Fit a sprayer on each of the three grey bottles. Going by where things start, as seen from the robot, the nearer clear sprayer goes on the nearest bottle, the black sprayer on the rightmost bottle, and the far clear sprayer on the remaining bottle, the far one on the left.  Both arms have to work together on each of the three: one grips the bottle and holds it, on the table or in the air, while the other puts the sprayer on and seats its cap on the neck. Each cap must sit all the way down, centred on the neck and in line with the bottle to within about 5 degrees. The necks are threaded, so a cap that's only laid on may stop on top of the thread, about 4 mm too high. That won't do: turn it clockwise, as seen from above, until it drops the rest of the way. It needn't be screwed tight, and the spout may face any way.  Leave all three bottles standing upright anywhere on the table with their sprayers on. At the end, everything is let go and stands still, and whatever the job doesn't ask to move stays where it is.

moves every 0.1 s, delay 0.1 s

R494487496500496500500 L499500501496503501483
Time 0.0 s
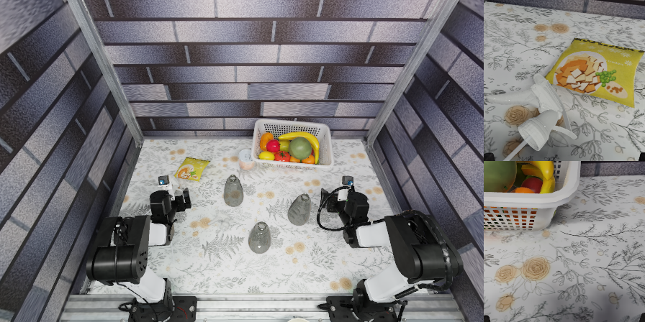C550 R593701382504541591600500495096 L436704381498544590599490507096

R489473492500491501500 L499499502491505503483
R484460489501488501500 L498497504488507504491
R481455488502486501493 L498492506487509505483
R479461488499485501493 L499496504485510506483
R479465487497484500495 L500502500483511506491
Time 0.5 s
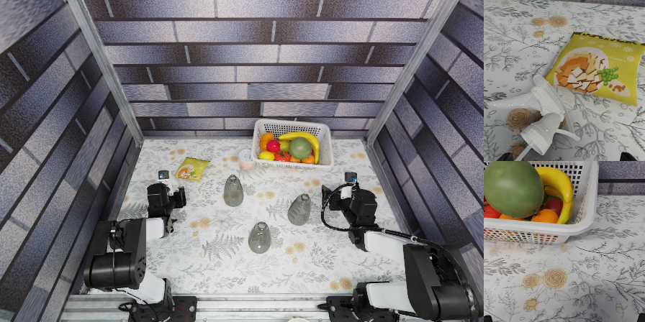C550 R588687378493537593600502507090 L434703384501554584600494503064

R475467487497483500495 L500504498482512506483
R472467488498483500495 L500503497481512506483
R473474489498485501500 L500502498483511505491
R466477492499484501500 L500503498482512505500
R460478494500483501500 L499507496479513505500
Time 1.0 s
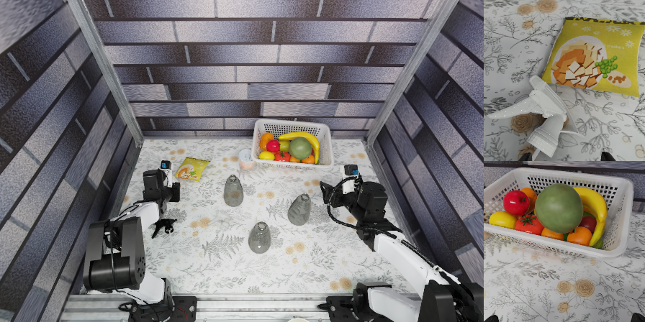C550 R579675374476538589597504525086 L434701386506568573600501491048

R463479496501485501500 L499508495481511505500
R462481500503486501500 L500506494481511505500
R459485503504487501500 L501507493481511504500
R456488505505487501500 L500505495481511504500
R455486509507488502500 L499504495482511504500
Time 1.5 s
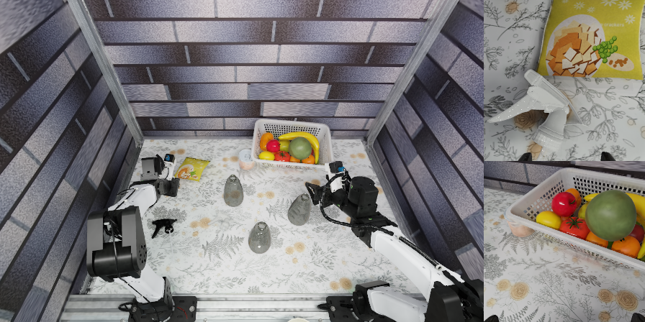C550 R564673373460539583591505541086 L433701387508581558598504481048

R456481512509489503500 L498504494482511504500
R455478514510490504500 L498504493481511504500
R454477514511490504500 L497503493481511505500
R454478514511491505500 L497503493480510505500
R454478514510491505500 L497503492480510505500
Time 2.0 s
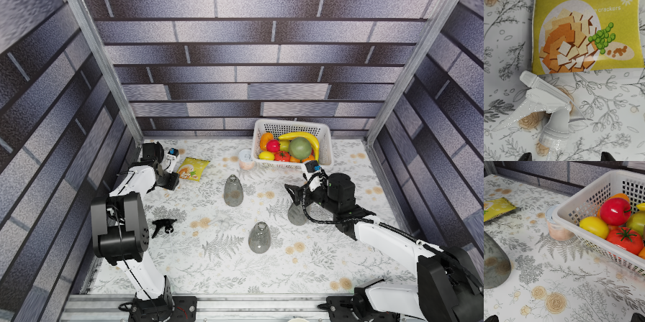C550 R544675375445537575582505558086 L431700390509591540594505467048

R454479513510491506500 L497503491480510505500
R454480513511491506500 L497503489479511505500
R456482511510491506500 L497502489480511505500
R457489508510491507500 L497502489479511505500
R458493505511490508500 L498501488477512506500
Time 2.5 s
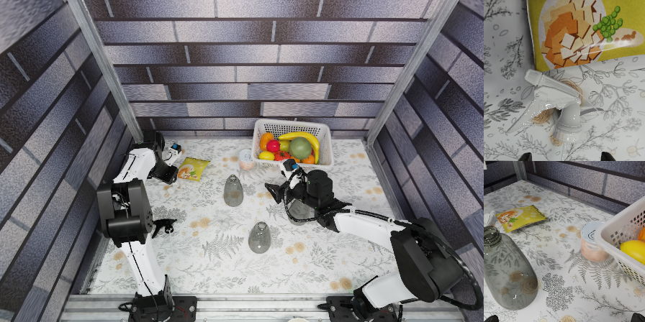C550 R528676378436533569574503567086 L429699392506597524591504458048

R463495502510491508500 L499501488479511505500
R466499498510491508500 L500501487478511505500
R468500496511491509500 L499501485478511505500
R469503494511491509500 L498500486478511505500
R475507492510492509500 L500502482482508503500
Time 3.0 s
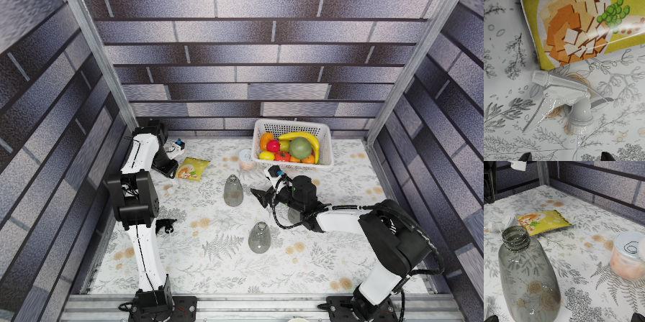C550 R514685377426526563565502576086 L427698396500600505585503447048

R482505491509494508500 L501503479485505501500
R486501492508495508500 L502502478488503500500
R488498493507496507500 L502501485492503500500
R490497494506496507500 L502502489494503500500
R492498493505497506500 L502502490494502500500
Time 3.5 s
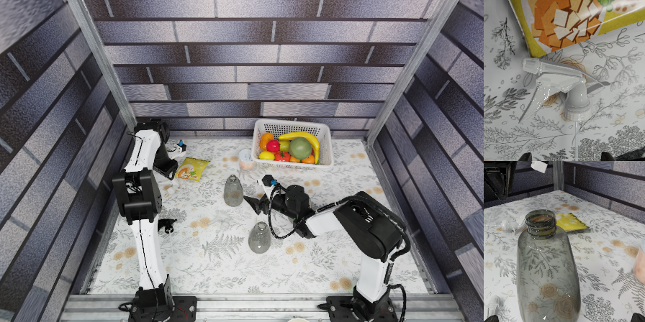C550 R509690375422519560561500579086 L426698393499600497583499444048

R493499494504497505500 L502502492495502500500
R492500494503497504500 L502502495497501500500
R493501494503497504500 L502501497
R493502494502498504500
R494500495502498504500
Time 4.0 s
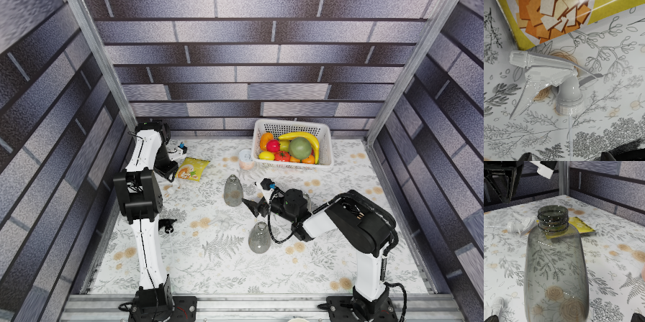C550 R507693374420515558559499581086 L427698391499600493582497443048

R496497496502498503500
R498496497501499503500
R498496497
R498497497
R498497497
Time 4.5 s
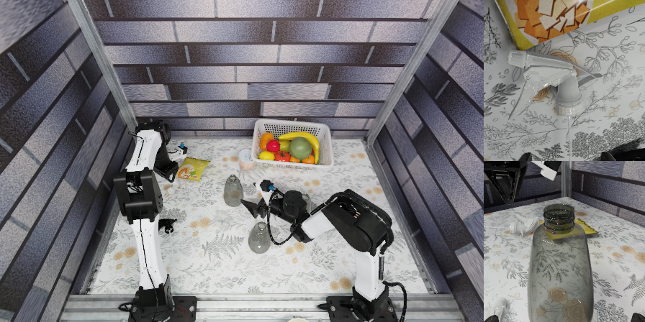C550 R507692373420514558559499581086 L427698390499600492582497443048

R498498497
R498499498 L500498501
L500498501
L500498501
L500498501
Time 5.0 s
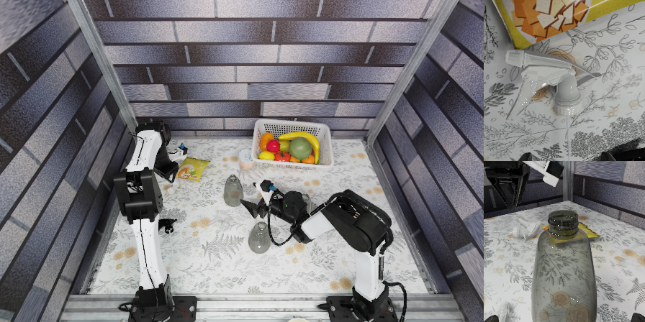C550 R506692373419512558558500581086 L427699390499600492582496443048

L500498502
L500498502
R491502506501500501500 L500513500500495501500
R482503511502500503500 L501527498499491502500
R479502514503500503500 L501531497499490502500
R479495517504501504500 L500527501501491503500
R481491518505502505500 L499521506504492503500
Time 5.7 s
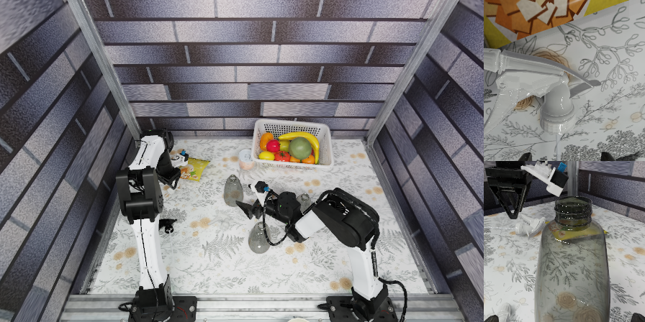C550 R500696374418512555556501583086 L428708387499599487586495449048

R483490518504502505500 L498519506504493502500
R487493515503502504500 L498514505503495502500
R490494513502503502500 L498511506503496501500
R491493512502503502500 L498510505502498501500
R491494512502503502500 L498511502
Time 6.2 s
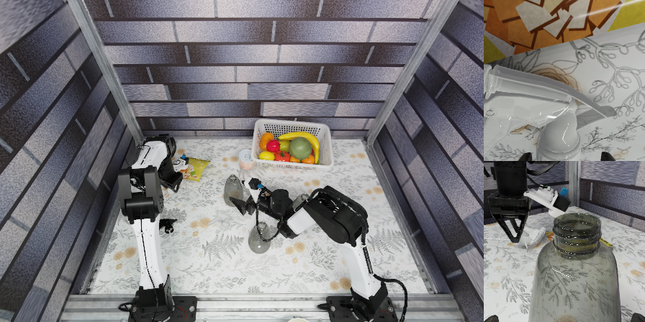C550 R495695378417507555556500583086 L428714388497599490588498453048

R492496512501503501500 L498512501
R493498512 L498512500
R493498511 L498513500
R493500511 L498513500
R496502509 L498511500
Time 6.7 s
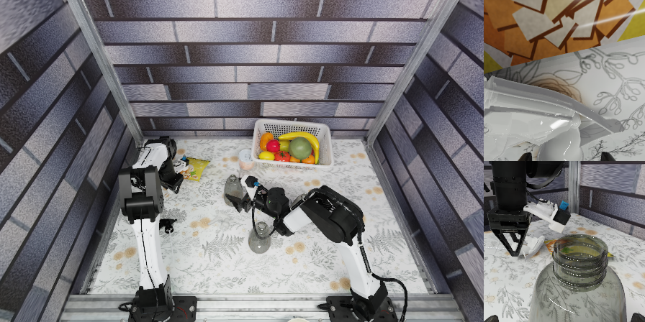C550 R491694380417504556556500583086 L428717389497600491588498453048

R498502508 L498509500
R500501507 L498508498
R500500507 L499508498
R500500507 L499508497
R499500507 L499507498
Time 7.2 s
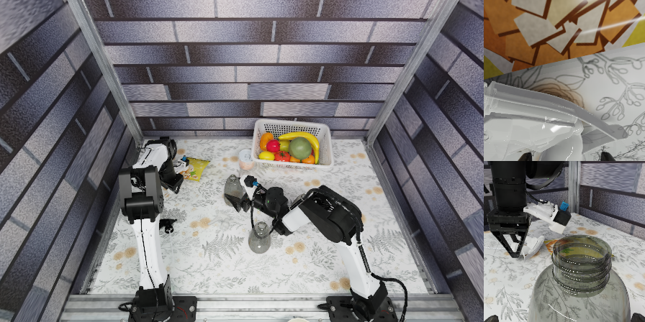C550 R491694381417505556556500583086 L428717389497600492588499453048

R500500505 L499507498
R500501504 L499505498
R500502502 L499503499
R500501501
hold
